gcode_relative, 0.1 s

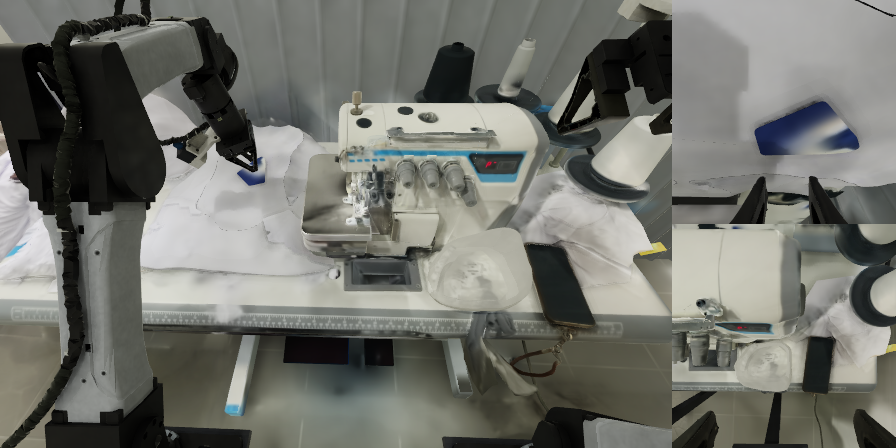R 274 -269 307, 47 1 -88, 1 -100 -1, 93. L 495 202 94, 16 -18 -97, 95 29 10, 31. Camera -9 4 468, 66 3 -75, 3 -100 -2

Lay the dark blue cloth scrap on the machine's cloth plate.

T2 G91 G1 X-0.1 Y0.6 Z-0.3 A0.1 B0.1 C0.0 S31.0
